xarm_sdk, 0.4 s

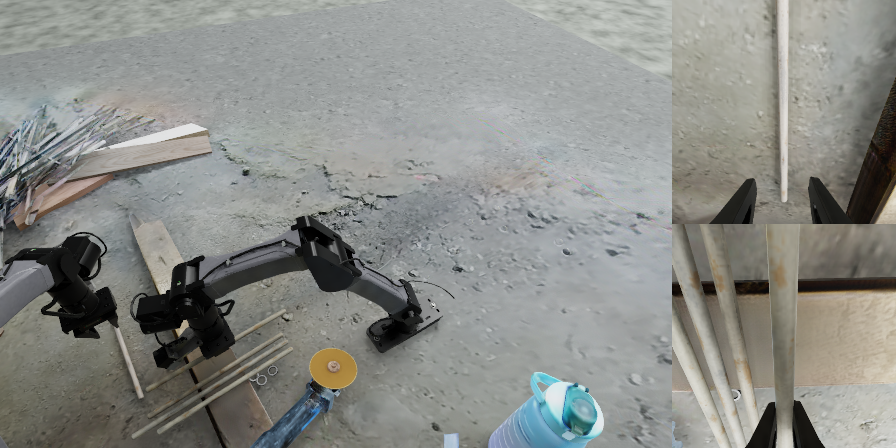R 141 19 103, 1 0 -100, 100 6 1, 12. L 316 230 105, -2 0 -100, 10 -100 0, 40. Camera -294 -22 902, 58 -34 -74, -51 -86 0
right.set_servo_cartesian([141.0, 19.1, 102.6, 179.2, 0.2, 93.6])
right.set_gripper_position(115)
left.set_servo_cartesian([316.4, 230.3, 104.9, -179.7, 1.3, 5.5])
left.set_gripper_position(366)

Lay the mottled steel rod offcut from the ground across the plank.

right.set_servo_cartesian([132.6, 38.0, 108.7, 179.4, -1.1, 93.8])
right.set_gripper_position(0)
left.set_servo_cartesian([316.3, 230.3, 104.9, -179.7, 1.2, 5.4])
left.set_gripper_position(372)
